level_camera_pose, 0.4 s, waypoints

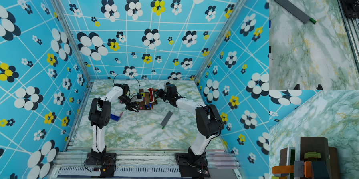R 183 749 593, -50 51 70, 70 71 -2, 18. L 15 745 422, 71 61 -35, -14 -37 -92, 21. Camera 883, -1 77 64, 100 1 0
R546687398450551570570571498018 L504686356571561465486463408021

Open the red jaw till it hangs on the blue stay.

R553689397434529569542591503017 L504686356571561465486463408022
